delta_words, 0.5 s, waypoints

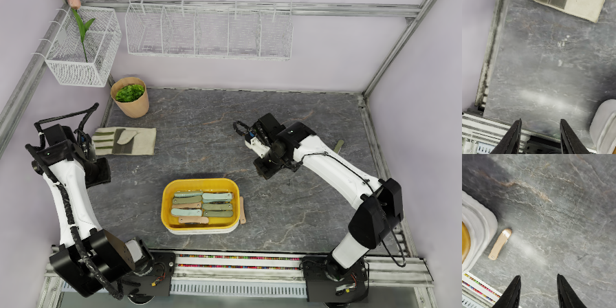R 126 777 369, -15 98 11, 78 4 62, 39. L -377 744 319, -7 97 23, 96 0 29, 40. Camera 936, 2 88 48, 100 -2 0

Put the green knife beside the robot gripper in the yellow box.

R right 176 down 23 away 85 tipnear 3 cw 40 tipright 1 open 1 L tipaway 0 close 1
